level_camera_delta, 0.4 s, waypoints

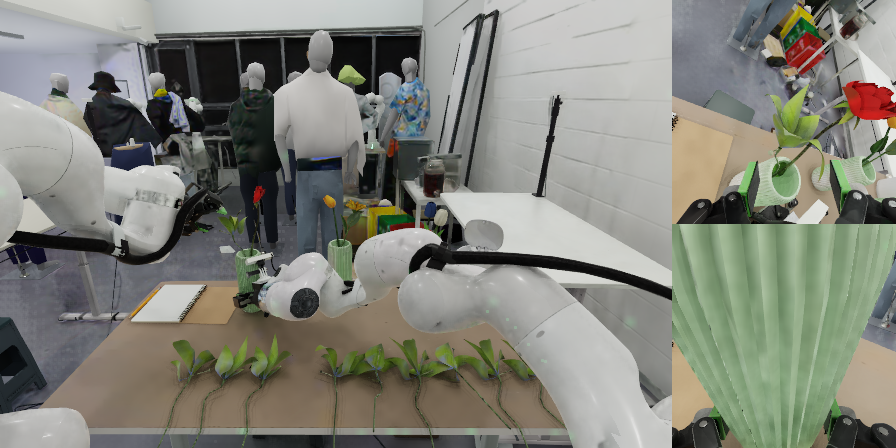R -264 562 982, -55 35 75, 81 0 59, 73. L -332 316 949, 37 48 80, 75 -65 4, 63. Camera 606, 0 33 94, 100 1 0

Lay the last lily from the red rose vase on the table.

R500500500500500500460 L527533555500500500501
